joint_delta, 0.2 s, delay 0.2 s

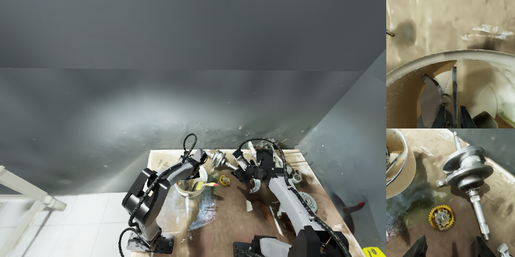R joints 3 75 53 -36 -25 -37, 316 -144 152, 46 44 -77, 72 -69 3, 52. L joints -30 96 59 -40 -15 -43, 312 103 58, 31 11 -94, 26 -96 -3, 18. Camera -79 66 854, 68 4 -73, 9 -100 3

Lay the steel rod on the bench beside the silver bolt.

R500500500500500500501 L514554460618502506499
